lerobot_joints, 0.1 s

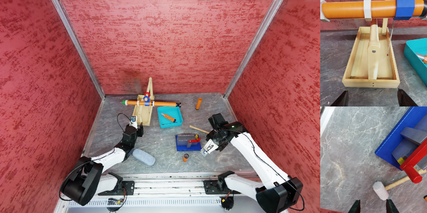R joints 18 66 63 -78 2 -112, 195 -248 167, 17 2 -99, 76 64 14, 32. L joints -23 73 22 31 -17 -8, 357 207 134, 94 -8 -34, -8 -100 1, 59. Camera -116 51 888, 64 0 -77, -1 -100 0
{"right_j1.pos": 18.0, "right_j2.pos": 66.0, "right_j3.pos": 63.4, "right_j4.pos": -77.6, "right_j5.pos": 1.5, "right_j6.pos": -112.2, "right_grip.pos": 34, "left_j1.pos": -22.9, "left_j2.pos": 73.4, "left_j3.pos": 22.3, "left_j4.pos": 30.5, "left_j5.pos": -17.5, "left_j6.pos": -7.5, "left_grip.pos": 63}

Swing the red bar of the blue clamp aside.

{"right_j1.pos": 18.0, "right_j2.pos": 66.0, "right_j3.pos": 63.4, "right_j4.pos": -77.6, "right_j5.pos": 1.5, "right_j6.pos": -112.2, "right_grip.pos": 35, "left_j1.pos": -22.8, "left_j2.pos": 73.0, "left_j3.pos": 22.1, "left_j4.pos": 30.2, "left_j5.pos": -17.5, "left_j6.pos": -7.7, "left_grip.pos": 64}
